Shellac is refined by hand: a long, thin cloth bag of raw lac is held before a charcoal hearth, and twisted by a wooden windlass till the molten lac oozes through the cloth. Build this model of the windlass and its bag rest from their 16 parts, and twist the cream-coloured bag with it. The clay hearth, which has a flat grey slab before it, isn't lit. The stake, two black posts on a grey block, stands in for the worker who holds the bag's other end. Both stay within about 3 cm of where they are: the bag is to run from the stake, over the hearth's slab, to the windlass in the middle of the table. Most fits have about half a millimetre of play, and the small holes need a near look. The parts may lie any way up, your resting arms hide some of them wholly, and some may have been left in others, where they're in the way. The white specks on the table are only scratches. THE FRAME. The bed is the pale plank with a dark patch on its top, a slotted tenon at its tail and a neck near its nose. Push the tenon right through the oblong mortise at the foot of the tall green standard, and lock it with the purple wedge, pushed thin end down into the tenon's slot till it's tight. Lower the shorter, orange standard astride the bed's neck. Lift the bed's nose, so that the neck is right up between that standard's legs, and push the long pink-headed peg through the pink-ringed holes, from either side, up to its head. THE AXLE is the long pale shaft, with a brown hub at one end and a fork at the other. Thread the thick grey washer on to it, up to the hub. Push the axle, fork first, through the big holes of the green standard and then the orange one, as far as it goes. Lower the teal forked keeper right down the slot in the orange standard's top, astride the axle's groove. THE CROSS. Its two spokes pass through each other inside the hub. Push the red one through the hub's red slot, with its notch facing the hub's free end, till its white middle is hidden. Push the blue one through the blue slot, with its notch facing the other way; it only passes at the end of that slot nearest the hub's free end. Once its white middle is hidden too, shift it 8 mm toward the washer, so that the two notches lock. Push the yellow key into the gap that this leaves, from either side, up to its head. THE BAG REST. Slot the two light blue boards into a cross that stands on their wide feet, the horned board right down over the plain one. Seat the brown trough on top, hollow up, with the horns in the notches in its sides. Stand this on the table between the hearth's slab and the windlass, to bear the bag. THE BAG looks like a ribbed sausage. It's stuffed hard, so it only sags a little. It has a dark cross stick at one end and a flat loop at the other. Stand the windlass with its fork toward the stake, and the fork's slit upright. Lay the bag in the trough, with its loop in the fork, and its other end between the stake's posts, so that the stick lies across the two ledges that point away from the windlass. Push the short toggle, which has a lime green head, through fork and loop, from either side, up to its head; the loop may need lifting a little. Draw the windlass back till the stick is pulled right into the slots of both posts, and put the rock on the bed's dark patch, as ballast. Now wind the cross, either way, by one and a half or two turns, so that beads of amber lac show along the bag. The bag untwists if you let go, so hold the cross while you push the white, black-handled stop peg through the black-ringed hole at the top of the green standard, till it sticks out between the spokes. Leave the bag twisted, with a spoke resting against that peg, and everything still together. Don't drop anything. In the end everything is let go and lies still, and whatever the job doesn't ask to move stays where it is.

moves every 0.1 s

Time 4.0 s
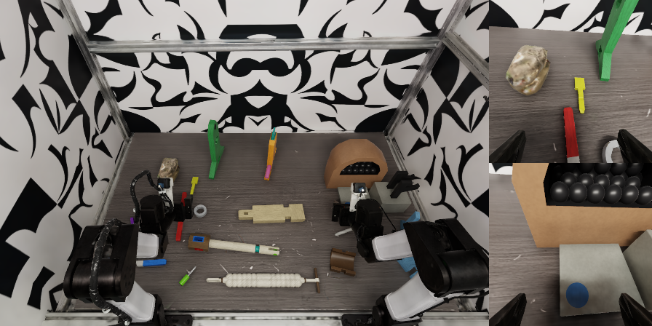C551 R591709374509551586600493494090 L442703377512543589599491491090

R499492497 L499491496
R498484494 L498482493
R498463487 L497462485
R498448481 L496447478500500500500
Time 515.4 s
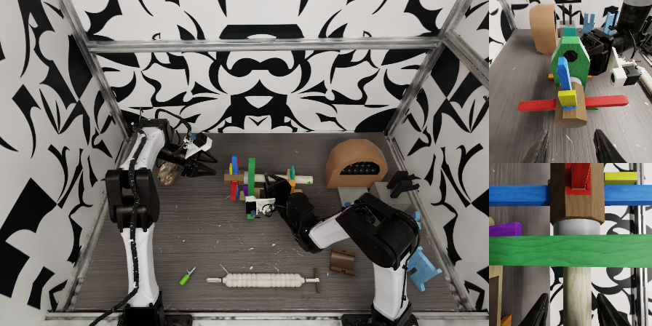C551 R517686384456509590501401511046 L476674384591542495495500400043

R499502506
R498502506
R498502505
R498501505
R499501504
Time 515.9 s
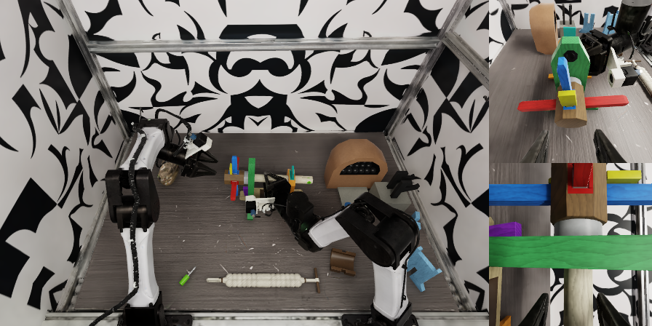C551 R517687385456510589500401511046 L476674384591542495495500400043

R499501503
R499502501
hold
hold
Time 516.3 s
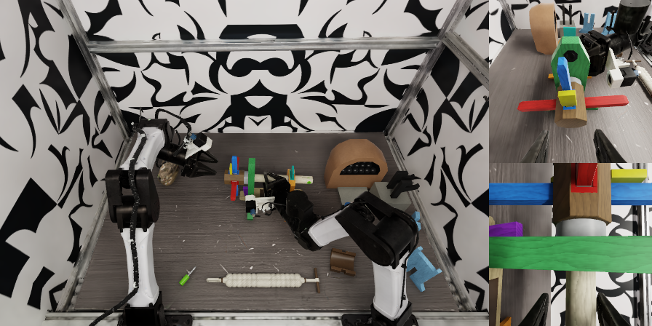C551 R517687386456511589499401512046 L476674384591542495495500400043

hold
hold
R500499500500500501466
R500499500500500501466
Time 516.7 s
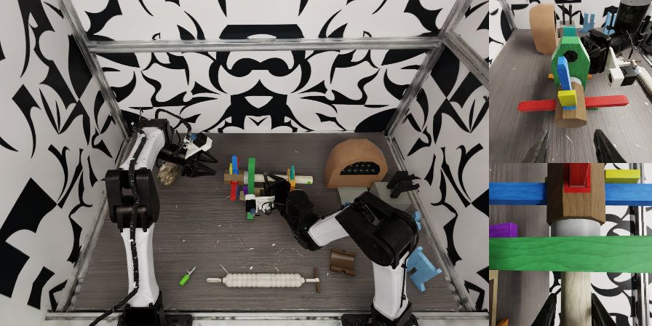C551 R516686386456509589501401510028 L476674384591542495495500400043

R501502500498500500482
R501505499498500499487
R501506499498500499487
R501505499498500499487
R501505499
R501505499
R501505499
R501505499
R501505499
R501505499
R501505499
R501505499
R501505499
R501504499
R501504499
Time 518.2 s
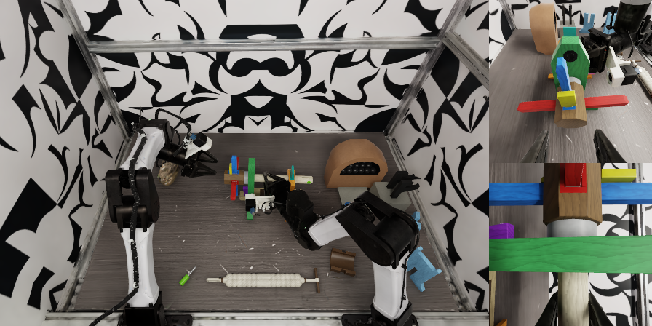C551 R516686386456509589501401511025 L476674384591542495495500400043

R501504499
R501504499
R501504499
R500500499
R501495499
R501487498
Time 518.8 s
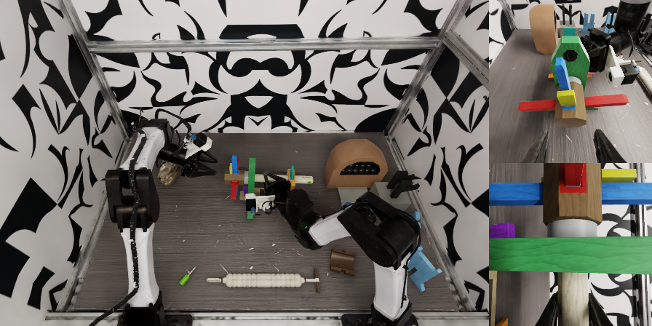C551 R517686386456511589501401513025 L476674384591542495495500400043

R501481498502499499490
R502481496506497499490
R503481495510496499490
R504481495513496499490
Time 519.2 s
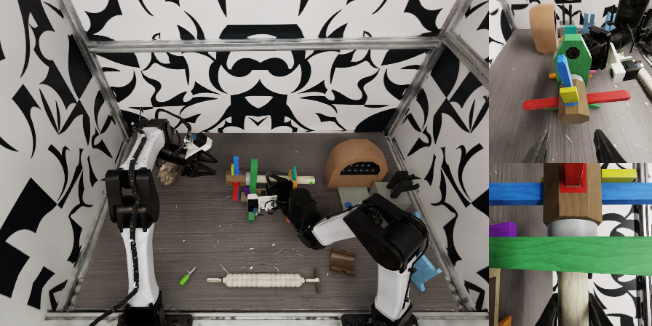C551 R518686385454513588501401515025 L476674384591542495495500400043

R503481496514496499490
R501484497514497499490
R500488498514497499490
R499492500513498499490
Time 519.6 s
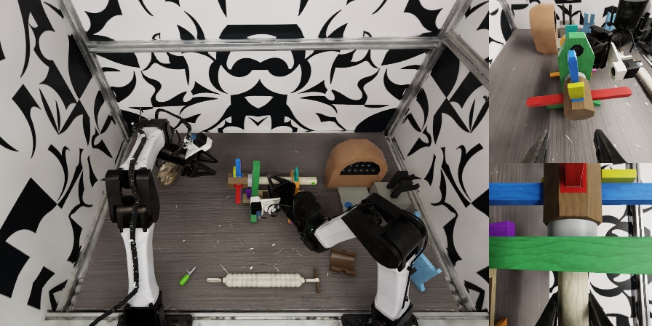C551 R519685384452508587501401510025 L476674384591542495495500400043

R498495500511498499490
R498497500509499499490
R498500500507499499490
R499503500505499499490
